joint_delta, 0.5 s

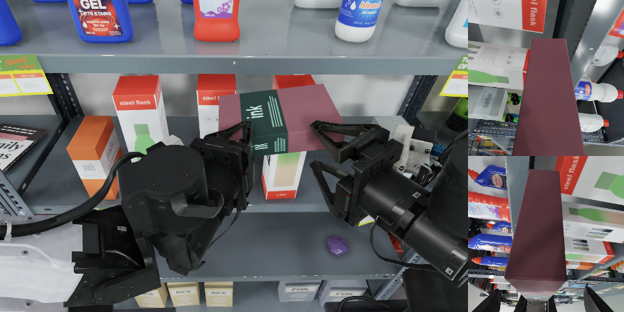R joints 76 11 19 -16 47 87, 163 -82 -59, 87 48 -9, 0 -19 -98, 69. L joints -71 48 12 38 -45 -96, 201 14 -67, 90 -43 3, 3 13 99, 29. Camera -127 48 200, 73 -4 -68, -4 -100 2

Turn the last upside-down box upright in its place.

R716680651209800681501 L470669559551443522486
